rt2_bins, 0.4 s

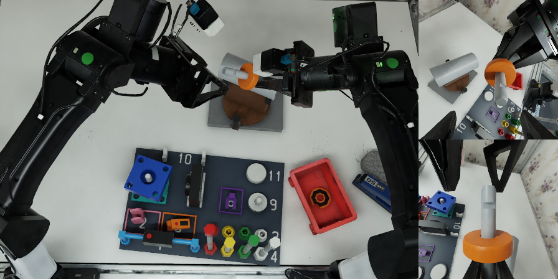R 345 -114 298, 19 83 -52, 96 -5 27, 14. L 333 -28 327, 16 -76 -62, -79 -48 38, 71. Camera -23 -23 990, 34 0 -94, 1 -100 1

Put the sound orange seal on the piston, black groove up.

0 128 128 128 128 128 128 255 134 120 128 123 130 128 55
